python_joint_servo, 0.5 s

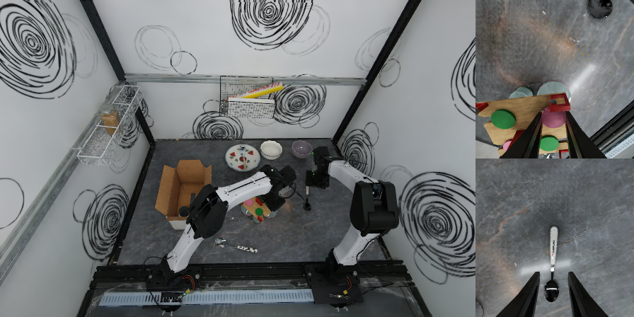R joints 0 102 71 -45 3 13, 372 -305 74, 24 -6 -97, -21 -98 1, 41. L joints -57 125 111 -66 -1 -3, 254 -87 98, 10 -14 -98, -80 -60 0, 34. Camera -138 82 884, 64 -3 -77, -2 -100 2
right.servo_j([0.003, 1.773, 1.232, -0.787, 0.048, 0.227])
right.gripper.move(0.041)
left.servo_j([-0.992, 2.186, 1.939, -1.148, -0.016, -0.056])
left.gripper.move(0.034)

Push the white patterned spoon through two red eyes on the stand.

left.servo_j([-0.953, 2.152, 1.881, -1.110, 0.007, 0.071])
left.gripper.move(0.023)
